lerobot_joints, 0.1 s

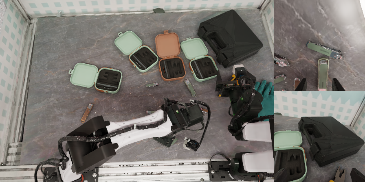R joints -1 86 10 67 2 -10, 353 -317 103, 98 -6 -19, -2 -98 18, 91. L joints -70 115 86 -59 0 53, 133 -50 39, 1 -1 -100, -85 53 -2, 38. Camera -20 47 880, 37 1 -93, -3 -100 -2
{"right_j1.pos": -0.5, "right_j2.pos": 86.4, "right_j3.pos": 9.7, "right_j4.pos": 67.1, "right_j5.pos": 2.0, "right_j6.pos": -9.9, "right_grip.pos": 100, "left_j1.pos": -69.6, "left_j2.pos": 115.5, "left_j3.pos": 86.0, "left_j4.pos": -59.4, "left_j5.pos": 0.1, "left_j6.pos": 53.1, "left_grip.pos": 42}

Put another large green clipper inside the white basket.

{"right_j1.pos": -0.5, "right_j2.pos": 86.4, "right_j3.pos": 9.7, "right_j4.pos": 67.1, "right_j5.pos": 2.0, "right_j6.pos": -9.9, "right_grip.pos": 100, "left_j1.pos": -70.1, "left_j2.pos": 116.8, "left_j3.pos": 83.7, "left_j4.pos": -57.3, "left_j5.pos": 0.1, "left_j6.pos": 54.0, "left_grip.pos": 42}
